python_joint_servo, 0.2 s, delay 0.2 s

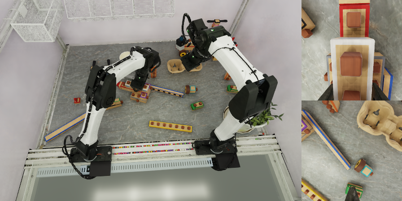R joints 18 95 95 -73 -4 -13, 339 -181 219, 25 17 -95, 52 -85 -1, 0. L joints -40 129 112 -80 -12 -110, 336 69 75, 3 25 -97, 94 -34 -6, 45. Camera -163 7 844, 47 -1 -88, -6 -100 -2
right.servo_j([0.312, 1.656, 1.665, -1.278, -0.073, -0.221])
right.gripper.move(0.000)
left.servo_j([-0.691, 2.255, 1.949, -1.393, -0.216, -1.923])
left.gripper.move(0.045)

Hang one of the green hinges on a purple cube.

left.servo_j([-0.693, 2.244, 1.949, -1.396, -0.224, -1.920])
left.gripper.move(0.046)
